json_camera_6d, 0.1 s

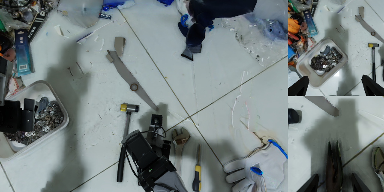R 28 147 862, 5 -21 98, 99 12 -3, 56. L -290 16 602, 5 -23 97, 99 14 -2, 92. Camera 887, 0 -24 -97
{"right": {"position": [0.028, 0.147, 0.862], "rotation": [0.111, -0.970, -0.217, 0.992, 0.120, -0.029], "gripper": 0.056}, "left": {"position": [-0.290, 0.016, 0.602], "rotation": [0.128, -0.962, -0.239, 0.990, 0.137, -0.021], "gripper": 0.092}}

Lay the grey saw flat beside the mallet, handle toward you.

{"right": {"position": [0.029, 0.151, 0.860], "rotation": [0.108, -0.974, -0.200, 0.993, 0.115, -0.026], "gripper": 0.057}, "left": {"position": [-0.289, 0.015, 0.603], "rotation": [0.143, -0.961, -0.237, 0.988, 0.154, -0.026], "gripper": 0.092}}
